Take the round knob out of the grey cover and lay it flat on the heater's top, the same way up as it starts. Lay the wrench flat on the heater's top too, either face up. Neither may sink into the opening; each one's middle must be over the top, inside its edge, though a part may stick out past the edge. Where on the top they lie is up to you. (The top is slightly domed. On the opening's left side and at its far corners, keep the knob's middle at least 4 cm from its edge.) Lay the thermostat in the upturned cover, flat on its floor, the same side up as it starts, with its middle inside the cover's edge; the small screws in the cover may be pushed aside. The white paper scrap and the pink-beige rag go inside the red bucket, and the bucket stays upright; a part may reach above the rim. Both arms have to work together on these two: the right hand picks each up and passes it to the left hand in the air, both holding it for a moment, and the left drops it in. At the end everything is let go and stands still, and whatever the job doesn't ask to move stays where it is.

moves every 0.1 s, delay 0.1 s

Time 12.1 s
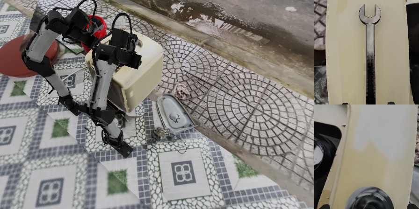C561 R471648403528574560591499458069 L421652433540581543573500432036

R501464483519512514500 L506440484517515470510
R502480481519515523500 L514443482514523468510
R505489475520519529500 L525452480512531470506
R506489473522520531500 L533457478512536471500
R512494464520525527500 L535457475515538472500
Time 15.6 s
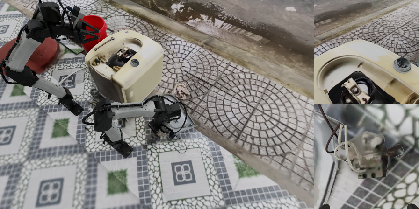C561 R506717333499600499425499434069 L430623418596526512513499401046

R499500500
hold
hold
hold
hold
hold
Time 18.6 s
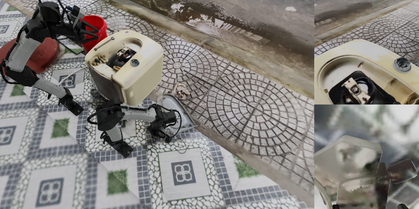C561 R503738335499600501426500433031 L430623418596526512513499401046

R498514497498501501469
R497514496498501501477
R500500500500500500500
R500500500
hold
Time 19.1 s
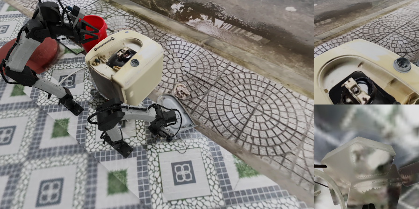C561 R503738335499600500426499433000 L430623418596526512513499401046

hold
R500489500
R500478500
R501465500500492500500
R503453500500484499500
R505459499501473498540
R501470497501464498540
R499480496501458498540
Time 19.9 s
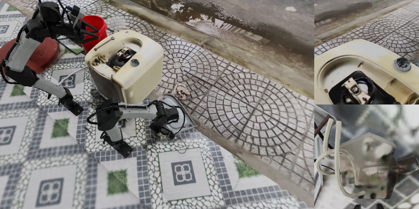C561 R504730335497600499436497423026 L430623418596526512513499401046

R501483496501454498540
R505482497502453497540
R507482498502452496530
R508482498503452496513
R508484498502451496505
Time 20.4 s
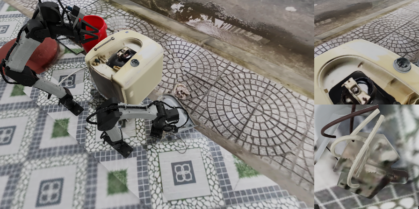C561 R503729333496600497483497401091 L430623418596526512513499401046

R508484498502451496500
R508484499503451496500
R509484499503452497500
R509484499503453497500
R508485500502460497500
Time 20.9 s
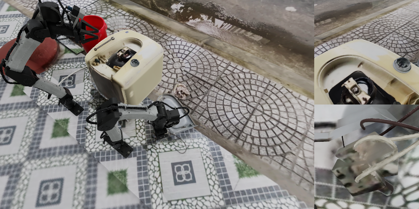C561 R504728332498600497543499410093 L430623418596526512513499401046

R506487501502467498500
R505488501502478498500
R506488502503487498500
R506489502503493497500
R505489503503496497500
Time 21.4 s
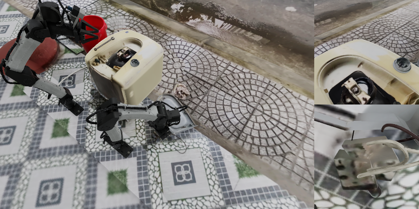C561 R504727332498600497564499423093 L430623418596526512513499401046

R505489504503497497500
R505489504503498498500
R505489504503498498500
R503492503
R500496502
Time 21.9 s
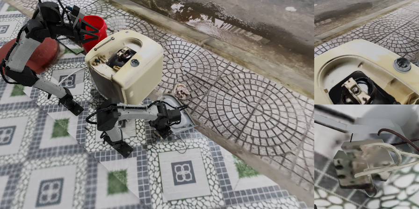C561 R506725332500600497567498425093 L430623418596526512513499401046

R498498502
R499498502
R499498502
R500498501
R500498501
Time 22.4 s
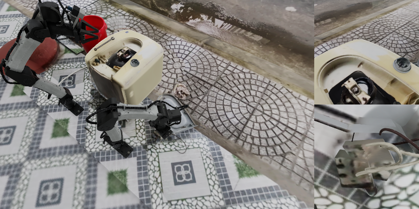C561 R505725332499600498567499426093 L430623418596526512513499401046

hold
hold
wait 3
R500510500
R500519500499501500500
R500533500
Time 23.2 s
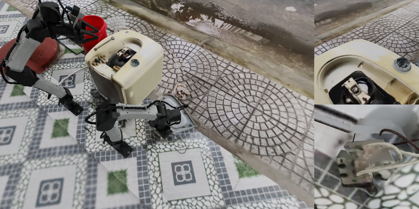C561 R505725332499600499567499426093 L430623418596526512513499401046

R502544501
R505543502
R509539503499502497500
R510533502500502497500
R510529502499502497500
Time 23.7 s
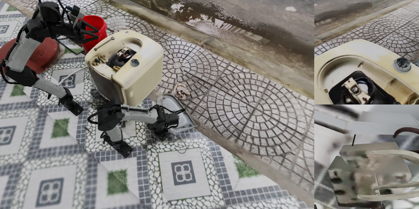C561 R503736332499600499567500425093 L430623418596526512513499401046

R508526501
R506524501
R504520500
R503517500
R502515500
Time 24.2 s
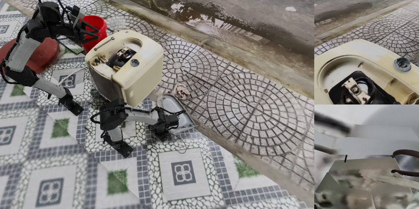C561 R505740332501600499566499425093 L430623418596526512513499401046

R501514499
R501514499
R500514499
R500512499499501501460
R501507499499501500460
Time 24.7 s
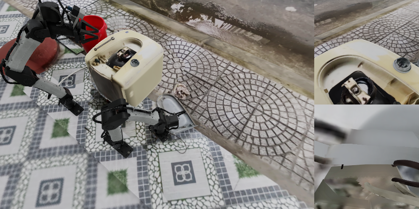C561 R505742332500600499566499425085 L430623418596526512513499401046

R502502500499500499460
R501502500499500500460
R501502500499500500460
R501493500
R501485500
R501469500
R502453501
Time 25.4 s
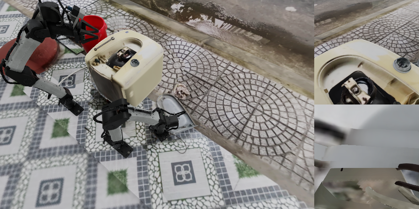C561 R505742332500600499565499424076 L430623418596526512513499401046

R501447500
R496448499
R490461498
R488473497
R489480497
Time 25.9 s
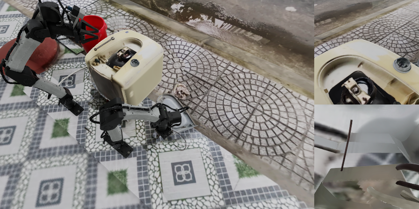C561 R507732333501600499565498424076 L430623418596526512513499401046

R492481498
R494481499
R495481499
R496483499
R497488499
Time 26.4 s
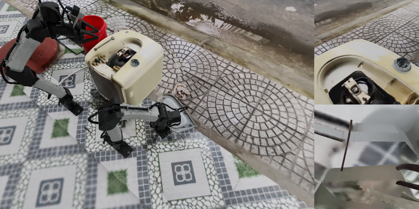C561 R506728332501600498565498424076 L430623418596526512513499401046

R497495499
R497500500
hold
hold
hold
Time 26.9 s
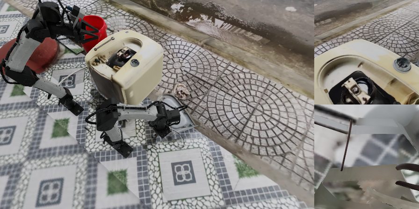C561 R505727332500600498565499424076 L430623418596526512513499401046

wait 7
R505501509500500501490
R510501518
R518502537499503503490
R522505550499507505490
R525507560498512505490
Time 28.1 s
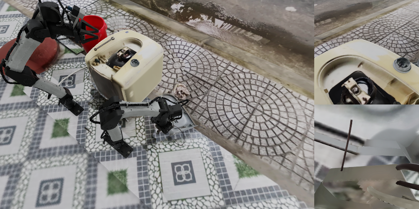C561 R510726340502600498568498426076 L430623418596526512513499401046

R524507562498516505490
R523506562498520504490
R523507561499522503490
R518518552499522503490
R514530543499521503490
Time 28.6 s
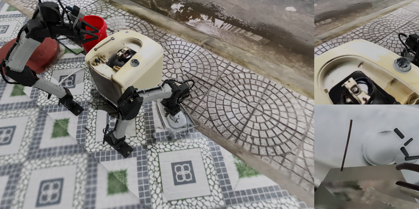C561 R524726369503600499558498419076 L430623418596526512513499401046

R505540523498516504490
R502544509498512504490
R502538502499508502490
R503534500500506501490
R502532499500505501490
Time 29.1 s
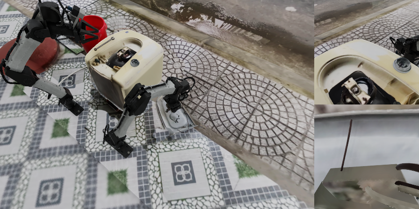C561 R526735377501600498548498412076 L430623418596526512513499401046

R502530499500504501490
R501525499500503501490
R501521499500503502490
R500519498499503502490
R500518498499503502490
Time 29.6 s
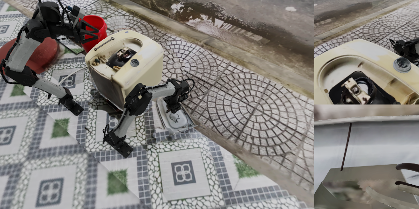C561 R527739378502600499547498412076 L430623418596526512513499401046

R499518498499503502490
R500518498499503502490
R499516497499503502490
R499511497
R500504498
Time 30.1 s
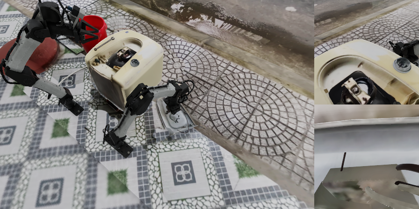C561 R527742378501600498546498411076 L430623418596526512513499401046

R499503498
R498503499
R498503499
R498503499
R498503499
R498503499
R498503499
R498503499
R498503499
R498503499500500501519
R498503499500500501519
R498503499500500501517
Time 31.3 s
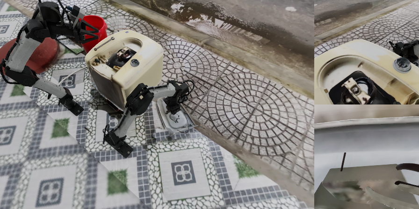C561 R526743377500600498545498411092 L430623418596526512513499401046

hold
R501498501
R501497501
R502487502
R503476502
R503453501
R500435498500501501500
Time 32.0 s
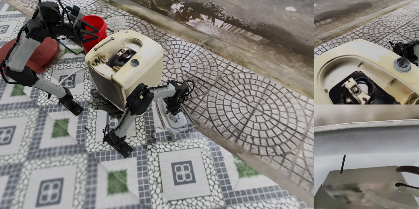C561 R527741378501600498545498411093 L430623418596526512513499401046

R505430481501512502500
R510432464502524503500
R519446443499532502500
R526454432497536499500
R530467431494535496500
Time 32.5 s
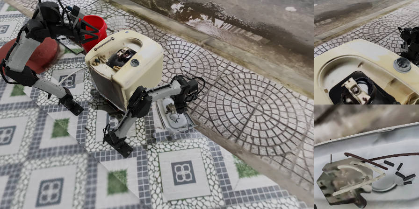C561 R538723370503600501524500403093 L430623418596526512513499401046

R533477432492533494500
R535487432490533493500
R538496430490533494500
R538503429490533494500
R540504428490533492500
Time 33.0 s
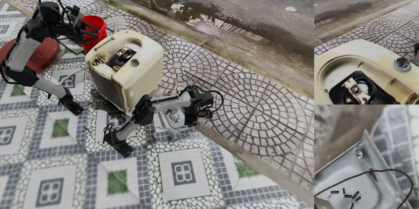C561 R555718344511599493479495402093 L430623418596526512513499401046

R540503429490533489460
R543500431491533486460
R545499433491532483470
R547499434491531481492
R539497445492525483500
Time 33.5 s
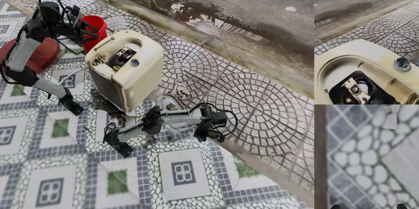C561 R570723317516597479441492420049 L430623418596526512513499401046

R531495455493520485500
R519492472494513489500
R513490484495508492500
R510489491496504494500
R508490493496502495500
